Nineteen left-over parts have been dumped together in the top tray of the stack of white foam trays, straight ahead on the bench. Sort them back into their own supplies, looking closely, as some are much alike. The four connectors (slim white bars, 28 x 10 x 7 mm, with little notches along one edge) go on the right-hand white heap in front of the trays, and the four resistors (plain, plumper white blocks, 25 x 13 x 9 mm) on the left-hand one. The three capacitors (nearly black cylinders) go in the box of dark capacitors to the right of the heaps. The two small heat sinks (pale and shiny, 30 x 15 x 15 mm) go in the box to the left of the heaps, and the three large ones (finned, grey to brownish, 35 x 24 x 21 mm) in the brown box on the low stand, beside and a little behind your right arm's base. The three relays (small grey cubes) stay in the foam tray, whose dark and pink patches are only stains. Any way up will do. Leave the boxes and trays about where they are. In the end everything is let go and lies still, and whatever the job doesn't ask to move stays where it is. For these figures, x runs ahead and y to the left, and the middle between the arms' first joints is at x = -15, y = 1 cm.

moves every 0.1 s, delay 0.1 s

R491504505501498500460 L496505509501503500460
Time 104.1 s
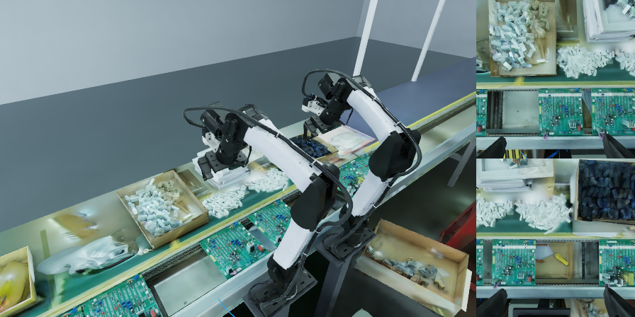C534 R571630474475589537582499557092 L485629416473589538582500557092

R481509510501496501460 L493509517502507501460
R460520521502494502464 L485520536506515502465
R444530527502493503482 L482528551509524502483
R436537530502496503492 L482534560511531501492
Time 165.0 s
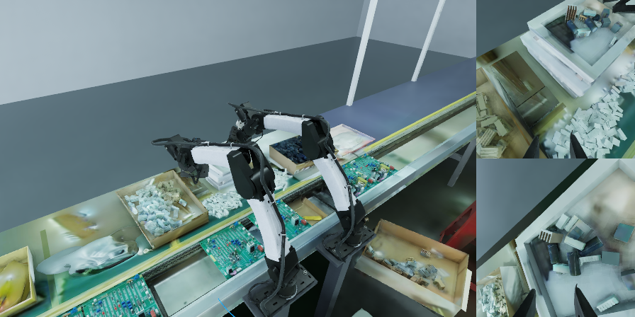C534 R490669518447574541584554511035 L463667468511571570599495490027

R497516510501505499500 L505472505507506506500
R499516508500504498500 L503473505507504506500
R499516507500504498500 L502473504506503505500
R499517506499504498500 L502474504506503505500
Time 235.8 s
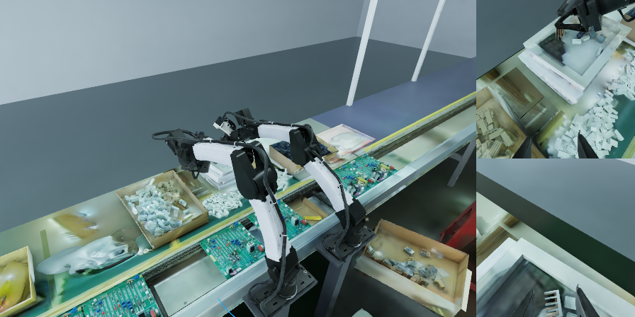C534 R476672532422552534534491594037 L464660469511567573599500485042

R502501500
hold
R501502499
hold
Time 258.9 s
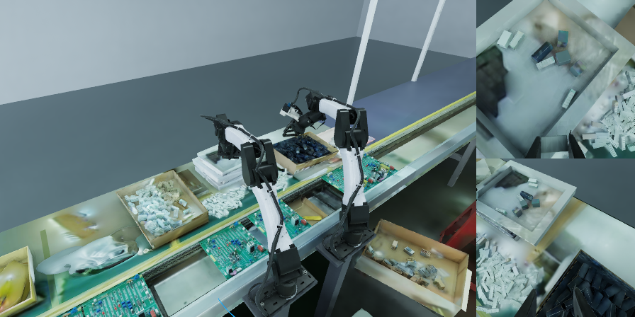C534 R554659531429566525533500594033 L494674503511583554599495487025

L497466509509501504500
L498472507508501503500
L499484504505501502500
L500496502
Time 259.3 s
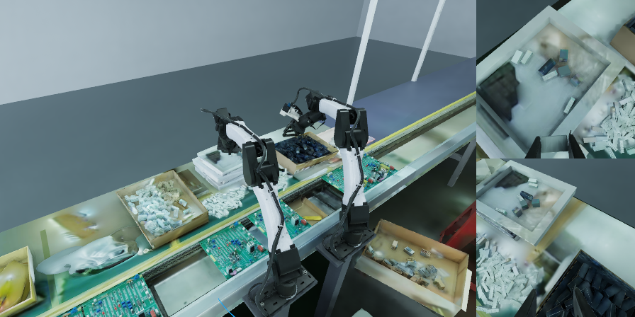C534 R554659531429566525533500594033 L494665505508579561599500486025

L500504501
L500506501
L500506501
L500505501
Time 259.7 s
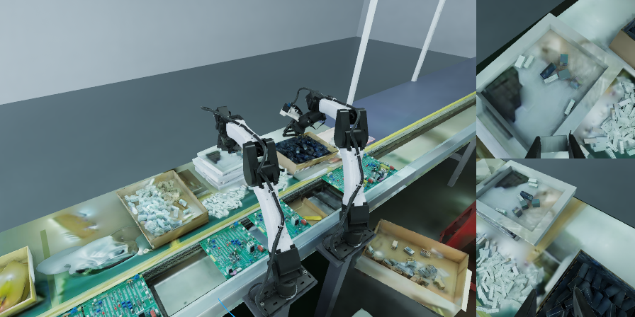C534 R554659531429566525533500594033 L494664505508578562599501486025

L500505500
L500505500
L500506500
L500506500
L500506500
L499501495499499499500
L498496490
L495495478499497499500
L493494466499496499500
L489490456501494499500
L484485452504492500500
L483488449504491500500
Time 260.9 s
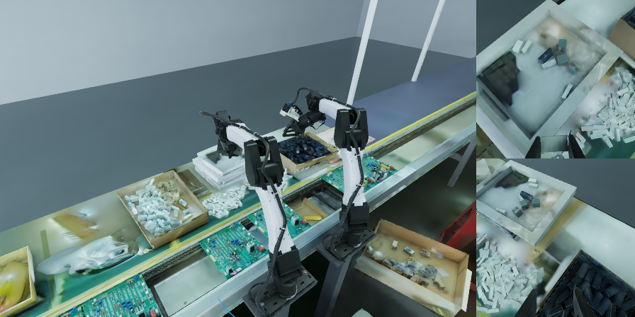C534 R554659531429566525533500594033 L492665495506578562599500490025

L485494447503491498500
L486500446503490497500
L486503444503488497500
L486518440503487497500
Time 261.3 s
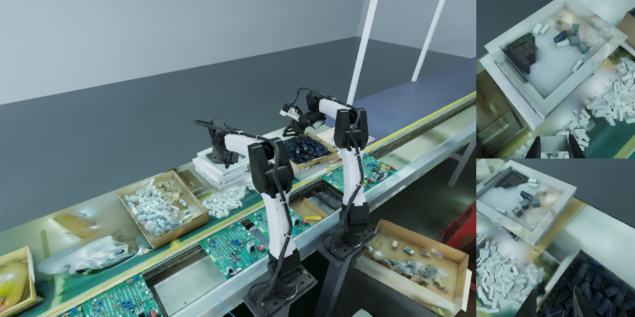C534 R554659531429566525533500594033 L487665479500575566600501499025

L486533438504485496500
L490555449503487495500
L494569461502489494500
L501568476499493494500
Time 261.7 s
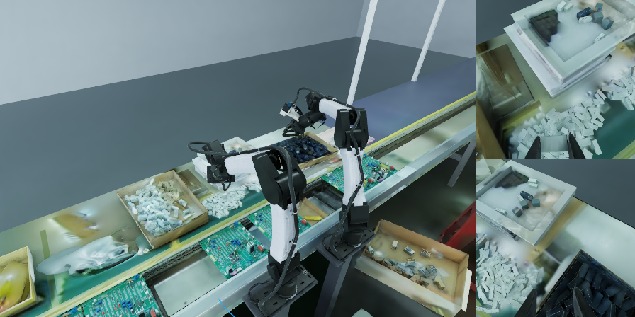C534 R554659531429566525533500594033 L482677465490568572599502511025

L503563483497495493500
L503553488496496493500
L503544488496497494500
L502530489496497495500
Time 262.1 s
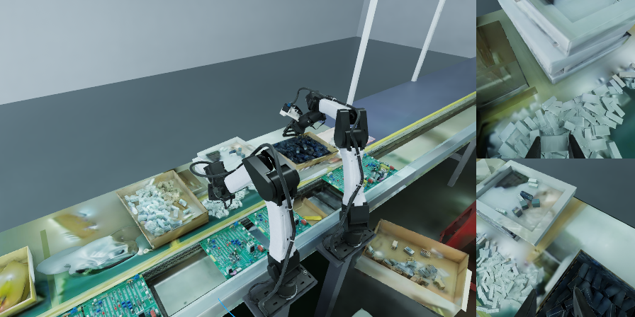C534 R554659531429566525533500594033 L482692463490568572599500513025

L502522489497497495500
L501516489497497496500
L502515489497497496500
L501514489497497495500
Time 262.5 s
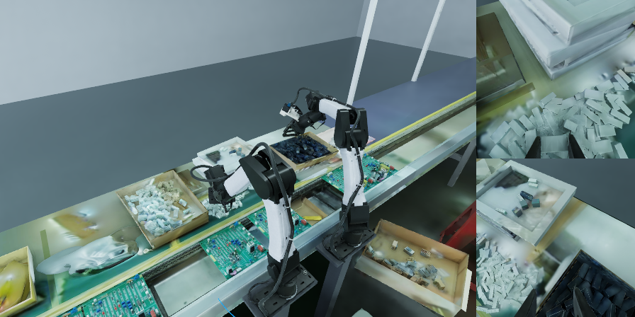C534 R554659531429566525533500594033 L482694463491568572599500513025

L501514489497497495500
L501514489497497496500
L501514490497497496500
L501511492497498496500
L500506495498498498500
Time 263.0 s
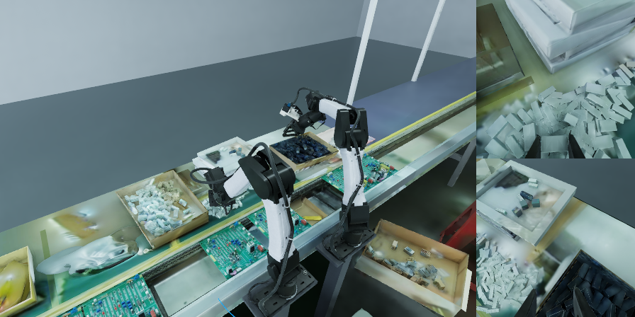C534 R554659531429566525533500594033 L482697461491570571599498514024

L500502497
L501502498
hold
hold
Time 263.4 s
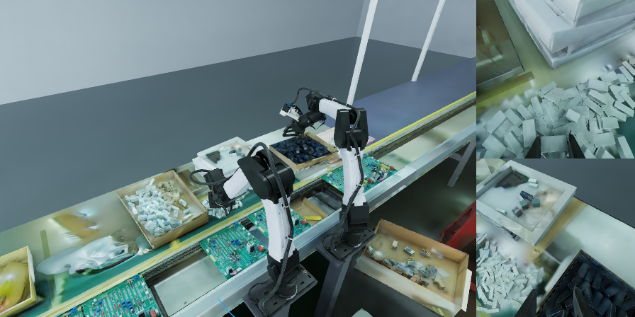C534 R554659531429566525533500594033 L483698461492571570599497515024

hold
L500500500500500500514
L500500500500500500508
hold
hold
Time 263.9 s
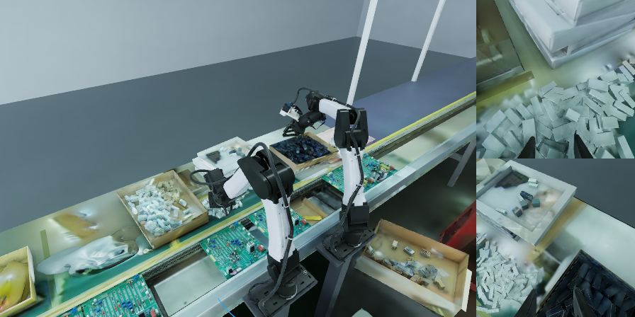C534 R554659531429566525533500594033 L483698461492571570599497515033

hold
hold
hold
R490501500500498500510 L500488500
R479503499500496500510 L500476500
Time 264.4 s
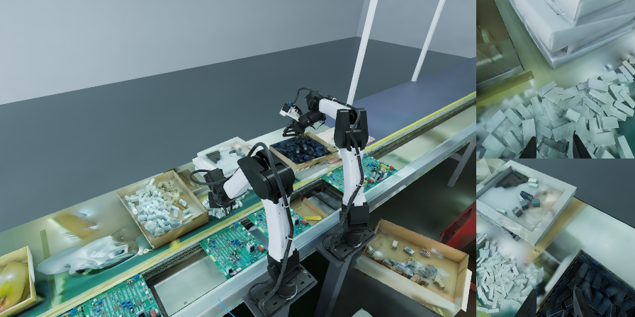C534 R554659531429566524532500595038 L483698460492571570599496515033

R455506500499504500505 L500455501502505501500
R437505503498513499500 L495432508506509505500
R428508499493526498500 L486414518512515508500
R430509498490537498500 L482411522514519510500
